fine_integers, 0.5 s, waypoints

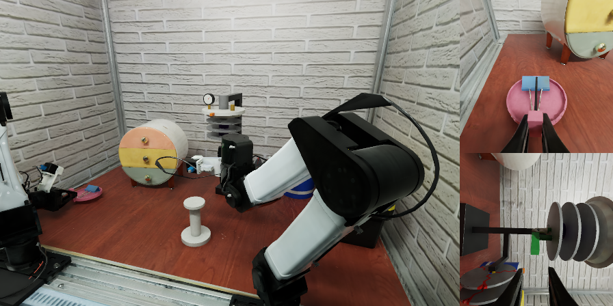R 297 -130 230, 95 31 1, -2 4 100, 28. L 255 431 47, 95 -14 -28, -13 -99 4, 14. Camera -350 -300 462, 92 24 -32, 25 -97 0
29657,-12980,22963,10063,14403,14096,2799,25509,43129,4662,24242,-1259,18138,1395

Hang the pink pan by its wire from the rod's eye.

29676,-12986,22946,10073,14392,14094,2841,28199,24682,13011,21455,-6721,15996,0
